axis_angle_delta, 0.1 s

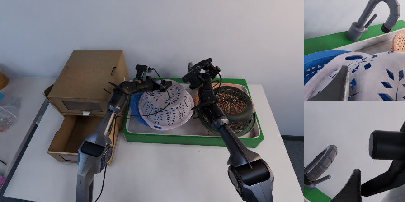R 614 -135 321, 99 -2 -12, 7 -68 73, 67. L 592 48 251, 62 -65 -43, -54 -76 37, 99. Camera -6 -2 889, 60 11 -79, 9 -99 -6

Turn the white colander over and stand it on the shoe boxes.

right position: 0.0 0.0 0.0; rotation: -0.64 -0.22 -0.74 0.1; gripper: 6.7
left position: -0.1 -0.1 -0.2; rotation: 0.17 0.95 -0.25 0.4; gripper: 9.9
